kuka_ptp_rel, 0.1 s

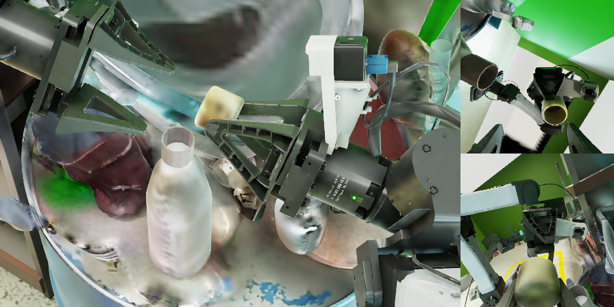R joints 15 73 25 62 -63 40, 246 -7 326, 18 98 12, 89 -12 -44, 37. L joints 0 96 81 -91 74 -7, 268 67 314, -8 -96 -26, 38 -28 88, 66. Camera -116 -36 784, 58 3 -81, 18 -98 10

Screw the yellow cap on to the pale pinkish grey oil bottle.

R: PTP_REL {A1 0.23, A2 0.01, A3 -0.15, A4 0.10, A5 0.18, A6 -0.36}
R: GRIP(0.0)
L: PTP_REL {A1 1.00, A2 0.93, A3 -1.10, A4 0.33, A5 -0.59, A6 -2.28}
L: GRIP(74.0)
